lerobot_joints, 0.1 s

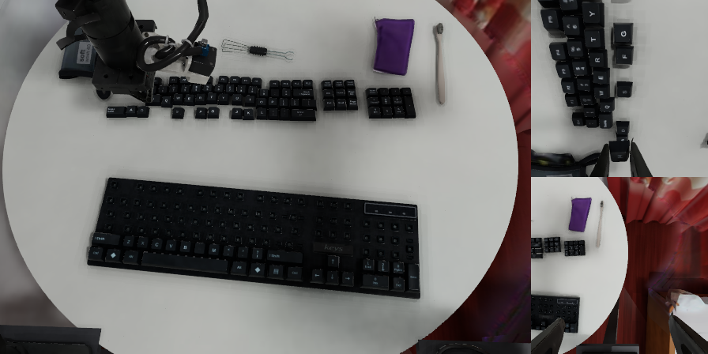R joints -13 79 98 -84 -7 -10, 280 -354 295, 45 2 -89, -1 -100 -3, 92. L joints -19 116 91 -62 0 72, 377 181 62, 6 -2 -100, -100 1 -6, 17. Camera 26 -13 535, 42 3 -91, 3 -100 -2
{"right_j1.pos": -13.2, "right_j2.pos": 78.5, "right_j3.pos": 98.2, "right_j4.pos": -83.9, "right_j5.pos": -6.5, "right_j6.pos": -10.5, "right_grip.pos": 100, "left_j1.pos": -19.1, "left_j2.pos": 115.9, "left_j3.pos": 91.0, "left_j4.pos": -62.0, "left_j5.pos": 0.2, "left_j6.pos": 71.8, "left_grip.pos": 18}

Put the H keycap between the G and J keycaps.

{"right_j1.pos": -13.2, "right_j2.pos": 78.5, "right_j3.pos": 98.2, "right_j4.pos": -83.9, "right_j5.pos": -6.5, "right_j6.pos": -10.5, "right_grip.pos": 100, "left_j1.pos": -22.7, "left_j2.pos": 116.7, "left_j3.pos": 95.9, "left_j4.pos": -64.4, "left_j5.pos": 0.2, "left_j6.pos": 68.1, "left_grip.pos": 15}
